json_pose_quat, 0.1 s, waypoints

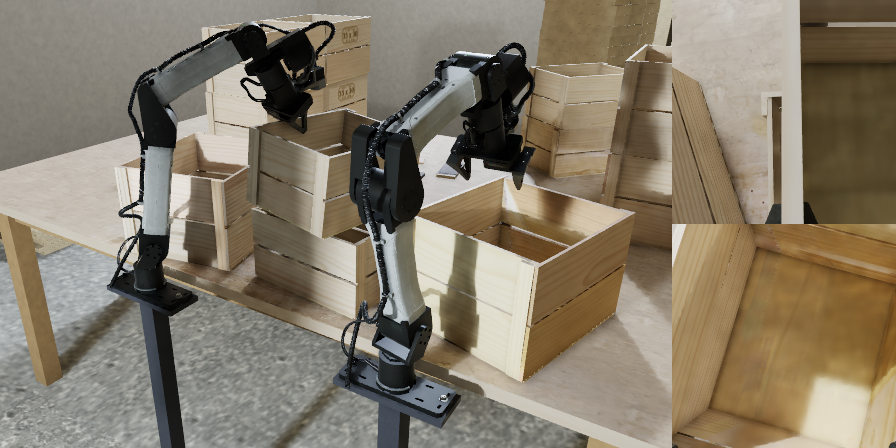R 277 -353 314, 50 0 -87, 1 -100 0, 94. L 301 103 342, 58 -2 -81, -16 -98 -9, 7. Camera -781 -699 687, 77 50 -40, 55 -84 0
{"right": {"position": [0.277, -0.353, 0.314], "rotation": [0.000, -0.966, -0.006, -0.259], "gripper": 0.094}, "left": {"position": [0.301, 0.103, 0.342], "rotation": [0.021, -0.947, 0.090, -0.306], "gripper": 0.007}}

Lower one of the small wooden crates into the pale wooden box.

{"left": {"position": [0.308, 0.093, 0.374], "rotation": [-0.037, -0.933, 0.045, -0.356], "gripper": 0.000}}
